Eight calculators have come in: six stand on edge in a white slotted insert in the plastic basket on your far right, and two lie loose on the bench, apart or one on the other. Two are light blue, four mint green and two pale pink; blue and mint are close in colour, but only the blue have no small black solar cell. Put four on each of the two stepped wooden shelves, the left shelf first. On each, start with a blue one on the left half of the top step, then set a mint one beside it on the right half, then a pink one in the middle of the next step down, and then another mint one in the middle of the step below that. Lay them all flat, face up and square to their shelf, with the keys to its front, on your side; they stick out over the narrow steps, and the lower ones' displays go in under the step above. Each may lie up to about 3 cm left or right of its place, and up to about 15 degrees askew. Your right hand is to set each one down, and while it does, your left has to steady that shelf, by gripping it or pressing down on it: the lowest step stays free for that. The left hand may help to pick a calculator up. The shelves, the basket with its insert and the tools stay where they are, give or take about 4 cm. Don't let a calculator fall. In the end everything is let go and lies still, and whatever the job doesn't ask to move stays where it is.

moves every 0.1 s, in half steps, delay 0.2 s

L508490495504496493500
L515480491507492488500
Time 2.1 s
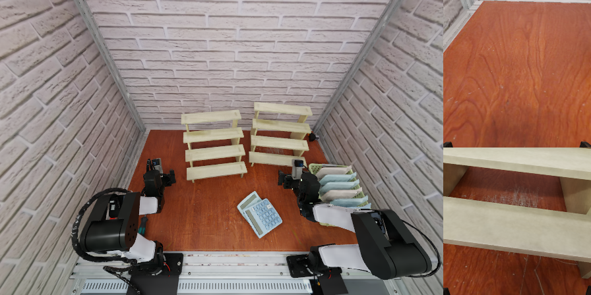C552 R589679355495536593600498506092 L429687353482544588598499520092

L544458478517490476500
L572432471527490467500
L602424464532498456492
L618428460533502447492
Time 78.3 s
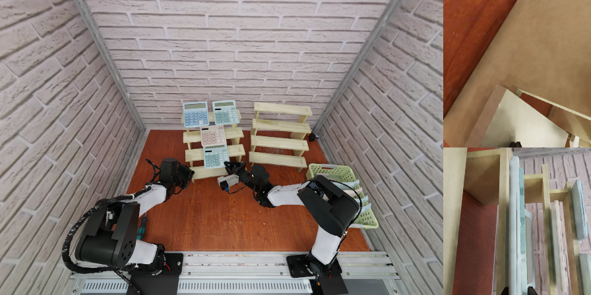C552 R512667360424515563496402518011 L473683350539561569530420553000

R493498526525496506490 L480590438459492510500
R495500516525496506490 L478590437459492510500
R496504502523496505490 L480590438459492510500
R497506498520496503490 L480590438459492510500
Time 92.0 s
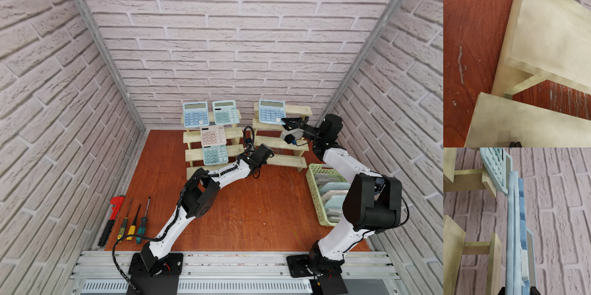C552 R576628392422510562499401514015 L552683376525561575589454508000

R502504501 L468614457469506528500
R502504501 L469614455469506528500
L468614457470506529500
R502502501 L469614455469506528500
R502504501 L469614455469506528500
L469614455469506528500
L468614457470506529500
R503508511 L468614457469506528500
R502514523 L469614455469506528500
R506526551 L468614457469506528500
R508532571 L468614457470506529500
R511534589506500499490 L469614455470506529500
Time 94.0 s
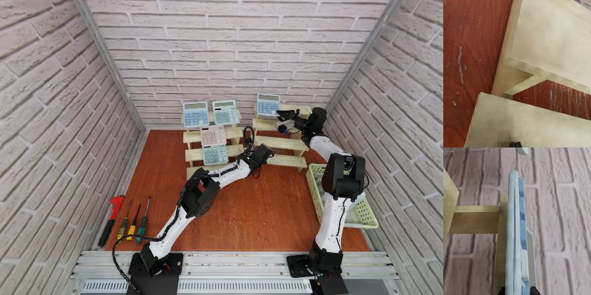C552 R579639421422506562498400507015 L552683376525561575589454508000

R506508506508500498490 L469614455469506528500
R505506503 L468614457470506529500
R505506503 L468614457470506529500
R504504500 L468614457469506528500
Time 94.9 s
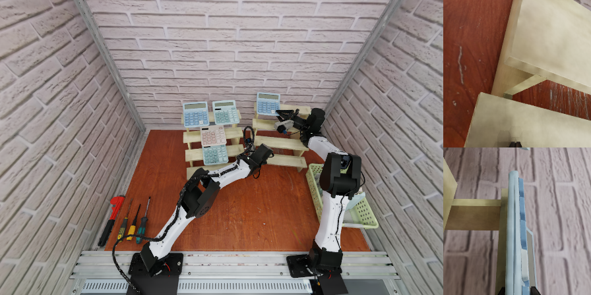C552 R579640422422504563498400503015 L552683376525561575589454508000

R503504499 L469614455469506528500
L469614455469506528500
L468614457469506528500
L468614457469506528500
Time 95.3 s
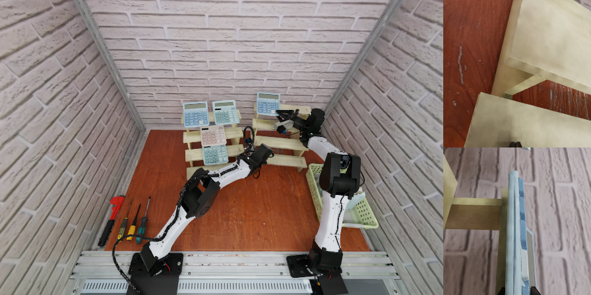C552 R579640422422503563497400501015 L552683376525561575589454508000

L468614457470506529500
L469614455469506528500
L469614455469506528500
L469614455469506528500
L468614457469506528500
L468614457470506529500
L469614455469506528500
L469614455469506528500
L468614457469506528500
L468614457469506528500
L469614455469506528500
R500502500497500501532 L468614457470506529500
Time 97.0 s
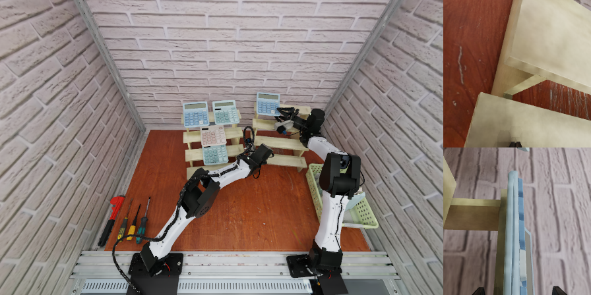C552 R579639422422502562497400500045 L552683376525561575589454508000

R500504496493500500500 L469614455470506529500
R502502489491498499500 L469614455469506528500
R509492470488498500500 L468614457469506528500
R515478453487498499500 L469614455469506528500
R533462431482506498500 L468614457470506529500
R547456421476514497500 L469614455469506528500
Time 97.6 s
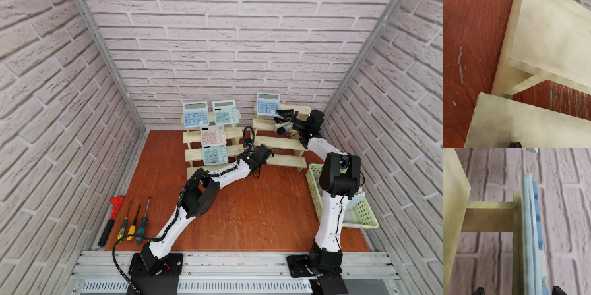C552 R579644419421507561497400508045 L552683376525561575589454508000

R557472420465530495500 L469614455469506528500
R561488427458544493500 L469614455469506528500
R562514435447558486500 L469614455469506528500
R564534438438566483500 L468614457469506528500
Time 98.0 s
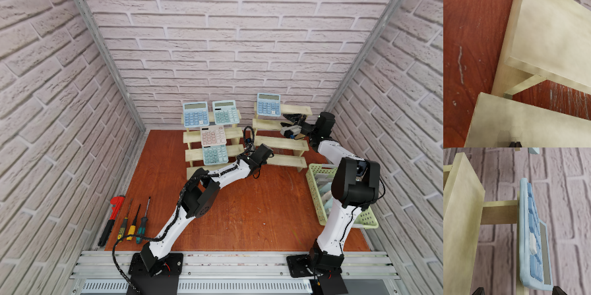C552 R587641407429518568498403524045 L552683376525561575589454508000

R565550437432570477500 L468614457470506529500
R566562431428570472500 L469614455469506528500
R559562416428568465495 L469614455469506528500
R554558404427564462495 L469614455469506528500
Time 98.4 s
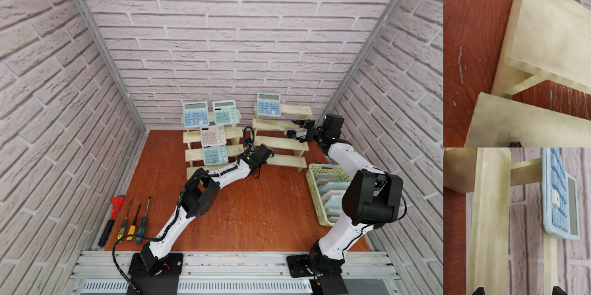C552 R597646397455545577502414552045 L552683376525561575589454508000

R554536390432562454500 L468614457469506528500
R557512380438558448500 L468614457469506528500
R559496367444554442500 L469614455469506528500
R560490356448550440500 L468614457469506528500
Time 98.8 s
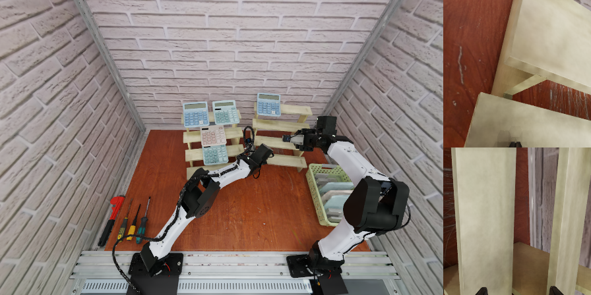C552 R603657383488578562505438578041 L552683376525561575589454508000

R565492350447544437500 L469614455469506528500
R567492346447540434500 L469614455470506529500
R571494347446536431494 L468614457469506528500
R571494347445532429494 L468614457469506528500
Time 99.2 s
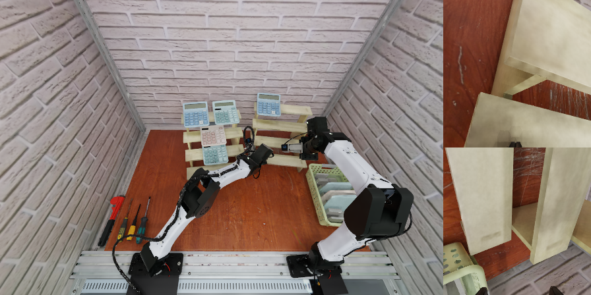C552 R609659363522590537507460592041 L552683376525561575589454508000

R570494355447526430495 L469614455469506528500
R569494362446522431500 L469614455470506529500
R559490386451514439500 L468614457470506529500
R550488408456510445500 L469614455469506528500
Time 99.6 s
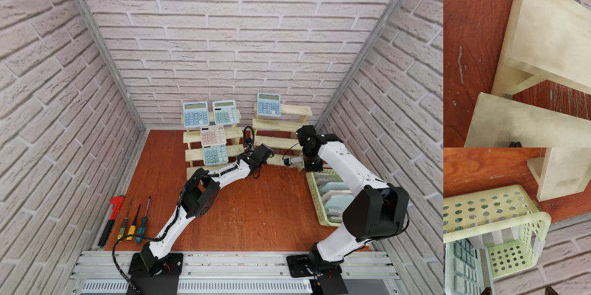C552 R617660345552585510511482598034 L552683376525561575589454508000

R535488435463504456500 L468614457469506528500
R526488450472500466500 L468614457469506528500
R517484466480498476500 L469614455469506528500
R512484472484498483500 L469614455469506528500
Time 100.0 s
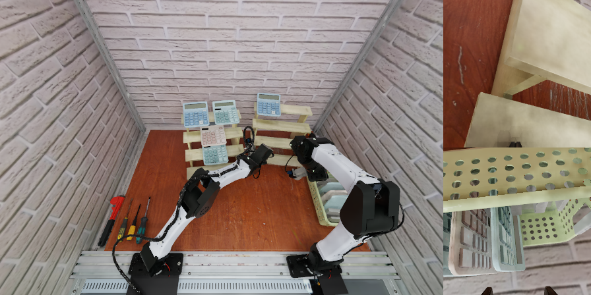C552 R622661335567574494514495599034 L552683376525561575589454508000

R508484479487498487500 L469614455469506528500
R507486481486496489500 L469614455469506528500
R506486483486496489500 L469614455469506528500
R506486483487496490500 L469614455469506528500
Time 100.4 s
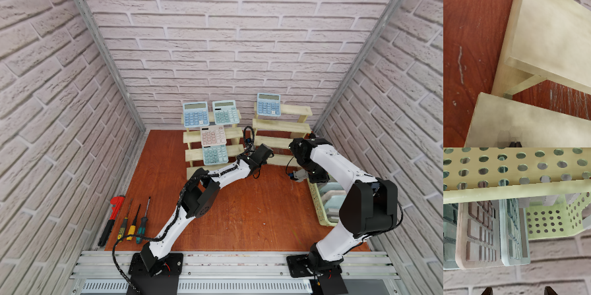C552 R622660334569572492514496599034 L552683376525561575589454508000

R504488486489496491500 L468614457469506528500
R502492489493498493500 L468614457470506529500
R502494492 L469614455469506528500
R502498497 L468614457469506528500
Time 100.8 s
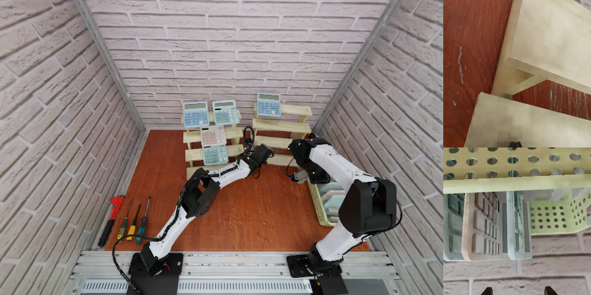C552 R623659333572568490513500599034 L552683376525561575589454508000

L468614457470506529500
L469614455469506528500
L468614457469506528500
R504510509503498502500 L469614455469506528500
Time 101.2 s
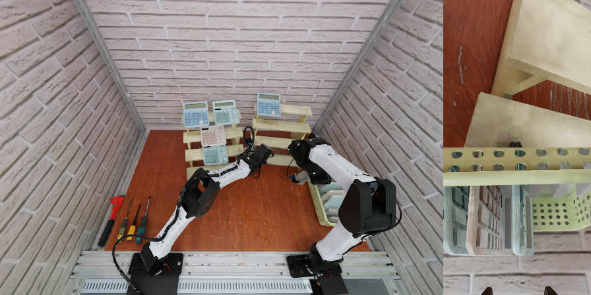C552 R623658332573567490512502599034 L552683376525561575589454508000

R507516516506496501500 L469614455469506528500
R522534521508496502500 L469614455469506528500
R536546522508494502500 L469614455469506528500
R548552513506498501500 L469614455470506529500
R550548510506498501500 L469614455469506528500
R540532511509498501500 L468614457469506528500
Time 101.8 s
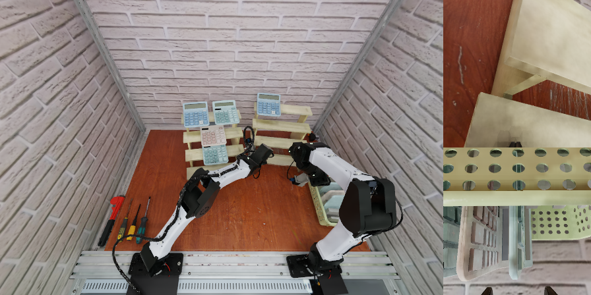C552 R627666332573567489512504599034 L552683376525561575589454508000

R531522510509498501500 L469614455469506528500
R519506512510498499500 L469614455469506528500
R513498510510498499500 L468614457470506529500
R510494511509500501500 L469614455469506528500
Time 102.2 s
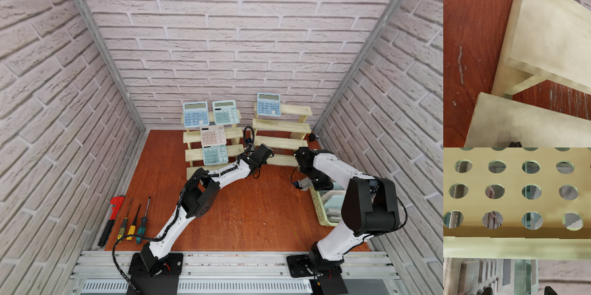C552 R632672331573567488512505599034 L552683376525561575589454508000

R509492508509500501500 L468614457469506528500
R507490507509500501466 L469614455469506528500
R507490507509500501466 L469614455470506529500
R506490506509500501486 L468614457469506528500
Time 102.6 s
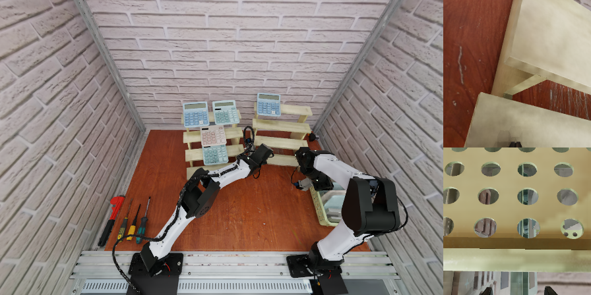C552 R633672332573567489511504599014 L552683376525561575589454508000

R505490503506500501489 L468614457469506528500
R505492503506500501489 L469614455469506528500
R502492504506500501489 L468614457469506528500
R500488500502500501490 L468614457469506528500
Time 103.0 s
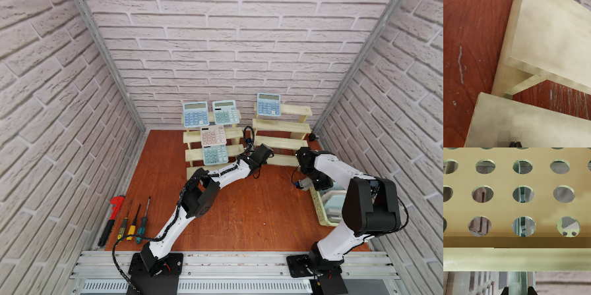C552 R633672332573568490511503599012 L552683376525561575589454508000

R499484494497500501490 L468614457470506529500
R496462491493500500490 L469614455469506528500
R495438490491500499490 L469614455469506528500
R494402494494500499490 L469614455469506528500
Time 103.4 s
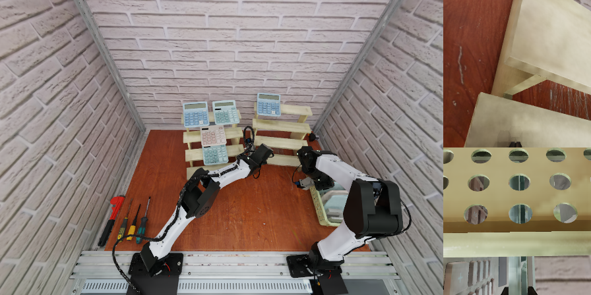C552 R633671331573568490511503599012 L552683376525561575589454508000

R495378492 L468614457469506528500
R496362488506500499490 L469614455469506528500
R493356484514500499490 L469614455469506528500
R484374488530498509490 L468614457469506528500
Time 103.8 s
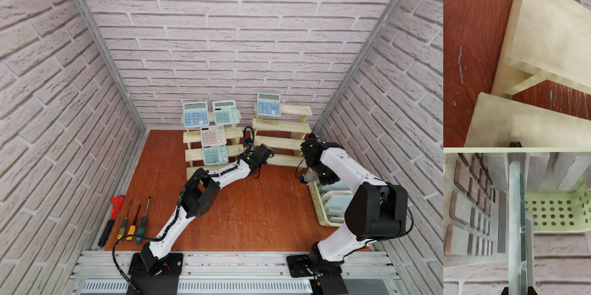C552 R633655333573568491511501599012 L552683376525561575589454508000

R473392498543496517490 L468614457470506529500
R456426529556488535490 L469614455469506528500
R443448561564480544490 L469614455469506528500
R434456596573470552490 L468614457470506529500
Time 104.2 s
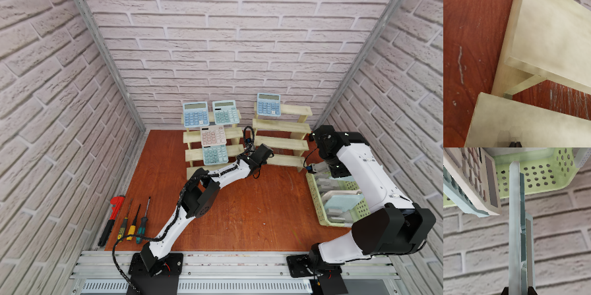C552 R632636331568573507511480597012 L552683376525561575589454508000

R432454618580466557490 L469614455469506528500
R432440630585462557490 L469614455469506528500
R437430633587460556490 L469614455469506528500
R442416636588454552490 L469614455469506528500
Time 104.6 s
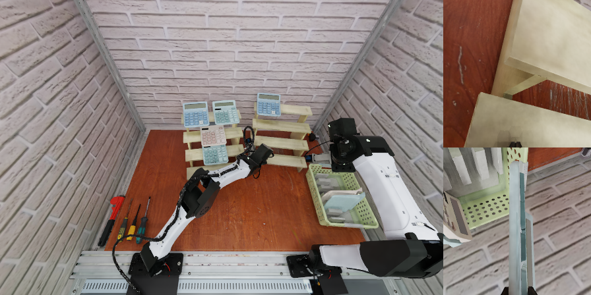C552 R624631340546580540508452587012 L552683376525561575589454508000

R447402636592450550490 L468614457469506528500
R455392637590442541490 L468614457469506528500
R460386637589436531490 L469614455469506528500
R458390636586426518490 L469614455469506528500
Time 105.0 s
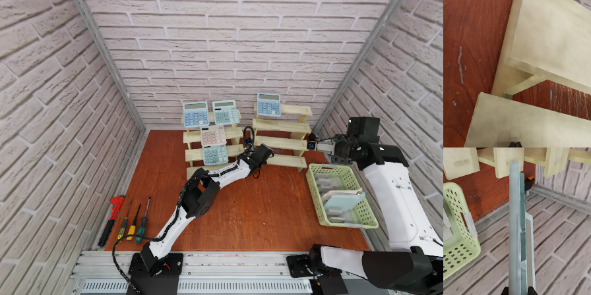C552 R621626355519569570510428568012 L552683376525561575589454508000

R456400635585418508490 L469614455469506528500
R452430630578414503490 L468614457469506528500
R448452618574412501490 L468614457470506529500
R449474593566416508490 L469614455469506528500
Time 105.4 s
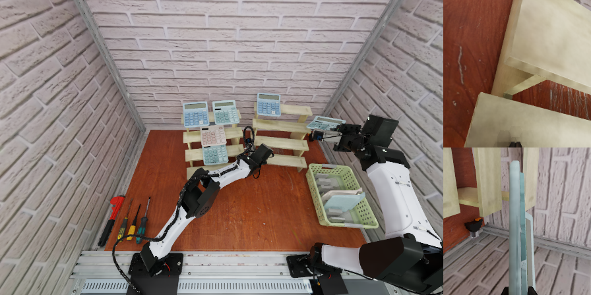C552 R620620372490545589502411545012 L552683376525561575589454508000

R451488571559420511490 L468614457469506528500
R460496546548432513490 L469614455469506528500
R466500528538442514490 L469614455469506528500
R473494514530454512490 L469614455469506528500
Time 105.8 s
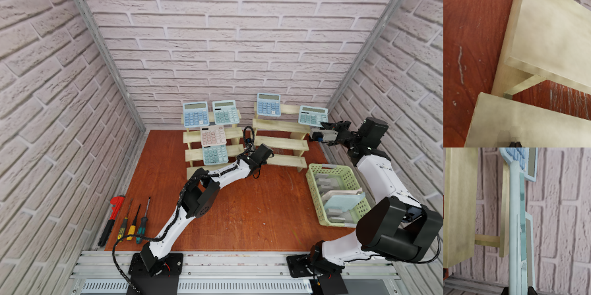C552 R617628386459527587498404528012 L552683376525561575589454508000

R477488507525466509490 L469614455469506528500
R482484503520474505490 L469614455469506528500
R482484503514480504490 L468614457469506528500
R486486503512484503490 L468614457469506528500
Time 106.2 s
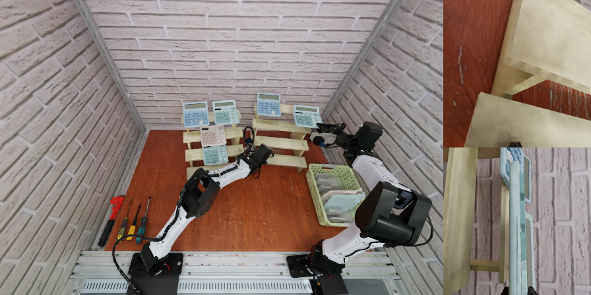C552 R616630388446518583499402521012 L552683376525561575589454508000

R490488505510488504490 L469614455469506528500
R491490506510490504490 L469614455469506528500
R491492506508490502490 L469614455469506528500
R494492506508490502490 L469614455469506528500
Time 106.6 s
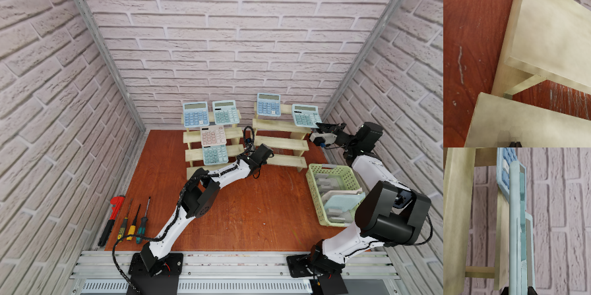C552 R615629387444516581499402519012 L552683376525561575589454508000

R494494506506492501490 L469614455469506528500
R496488502507494500490 L469614455469506528500
R497484501508498498490 L469614455469506528500
R499484502507498497490 L469614455469506528500
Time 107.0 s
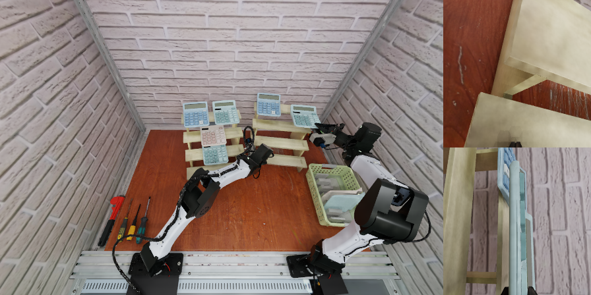C552 R614631388441514579500402518012 L552683376525561575589454508000

R502490501 L469614455469506528500
R502494501 L468614457469506528500
R503494502 L468614457469506528500
R503496502 L469614455469506528500
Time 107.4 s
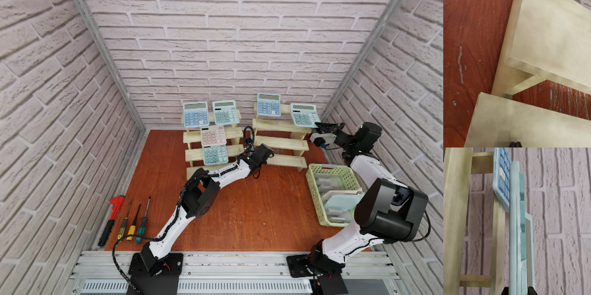C552 R614629388440513579500401516012 L552683376525561575589454508000

L469614455470506529500
L468614457469506528500
R500504500 L468614457469506528500
R500504500 L469614455469506528500
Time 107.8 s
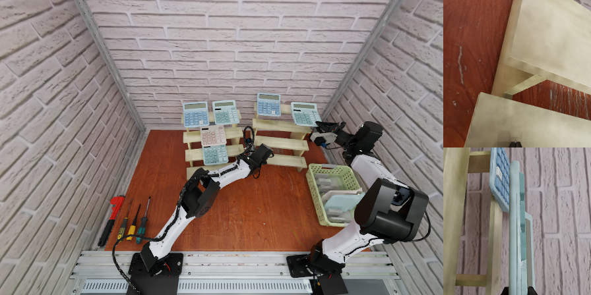C552 R614628388440512579499401515012 L552683376525561575589454508000

L469614455470506529500
L469614455469506528500
L468614457469506528500
L468614457469506528500
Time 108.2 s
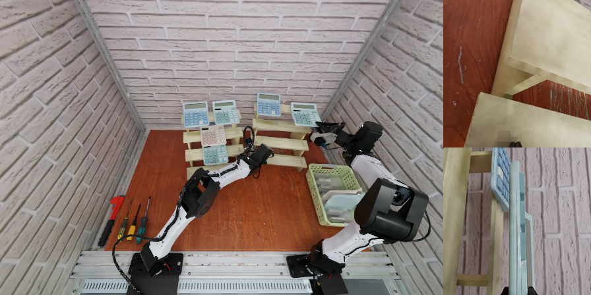C552 R614629388440513579499401515012 L552683376525561575589454508000

L469614455469506528500
L469614455469506528500
R502504513502502501490 L469614455469506528500
R506508525 L468614457469506528500
R508518552504504500490 L468614457469506528500
R510524575506504501490 L468614457469506528500
R506528593509504501490 L468614457470506529500
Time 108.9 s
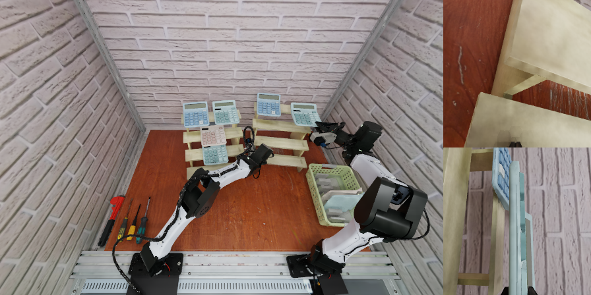C552 R615630391441513580499401515012 L552683376525561575589454508000

R498528602509500501490 L469614455469506528500
R495518596513500498490 L469614455469506528500
R494508586515500498490 L468614457469506528500
R495502565517500499490 L468614457469506528500
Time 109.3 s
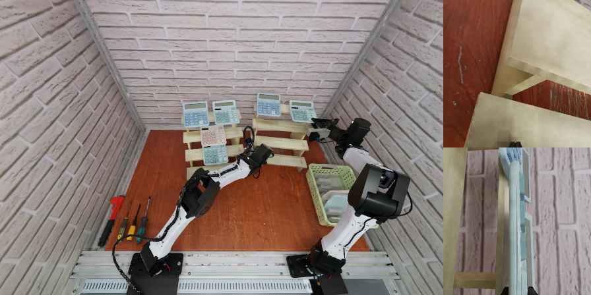C552 R618637407442511580499401513012 L552683376525561575589454508000

R494498552519500500490 L468614457469506528500
R492500532516500501490 L468614457469506528500
R489504521514500499490 L469614455469506528500
R488504512512498500490 L468614457470506529500
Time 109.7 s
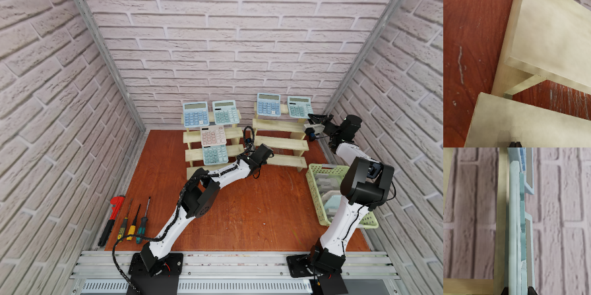C552 R619639416442507581498400507012 L552683376525561575589454508000

R488506509507500500490 L469614455469506528500
R489504507 L469614455469506528500
R487502506 L468614457469506528500
R487502506 L469614455469506528500
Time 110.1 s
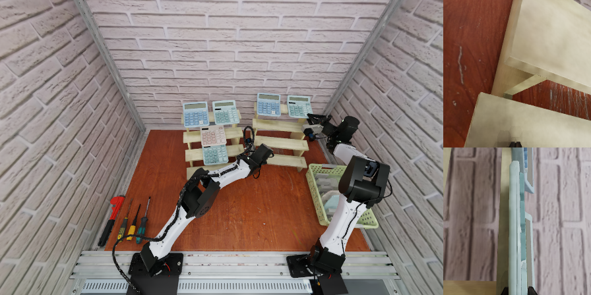C552 R619640416441504581497400503012 L552683376525561575589454508000

R487504506 L468614457470506529500
R488504504 L468614457469506528500
R491504504 L469614455469506528500
R496506502 L469614455469506528500
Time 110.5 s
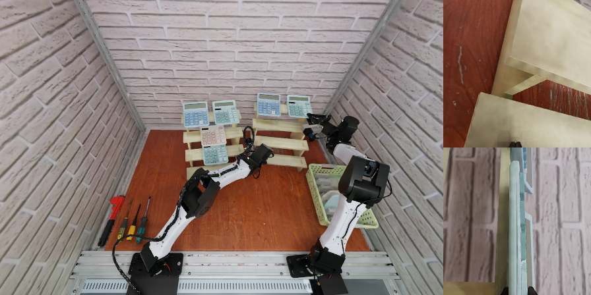C552 R618639417441503581497400502012 L552683376525561575589454508000

R499506502 L469614455469506528500
R502508501 L469614455469506528500
R501506498 L469614455470506529500
R501506498 L468614457470506529500
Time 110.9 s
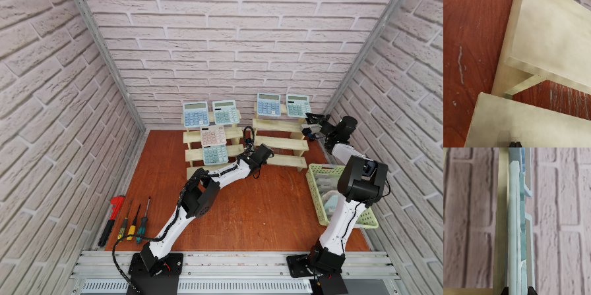C552 R617640417441503581497400501012 L552683376525561575589454508000

R501506498 L468614457469506528500
R501506498 L468614457469506528500
R501506498 L469614455469506528500
R501504498 L469614455469506528500
L469614455469506528500
L469614455469506528500
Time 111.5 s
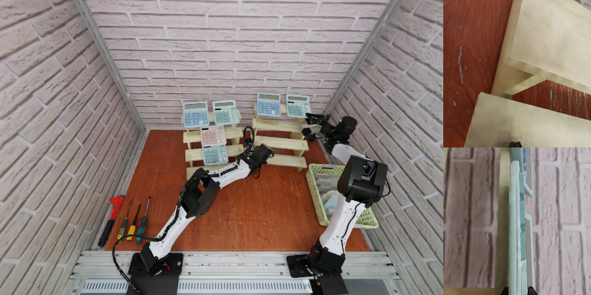C552 R617640417442503581498400502012 L552683376525561575589454508000

L469614455469506528500
R500500500500498500535 L468614457470506529500
R500500500500498500535 L469614455469506528500
R500500500499498502526 L469614455469506528500
R500504500 L469614455469506528500
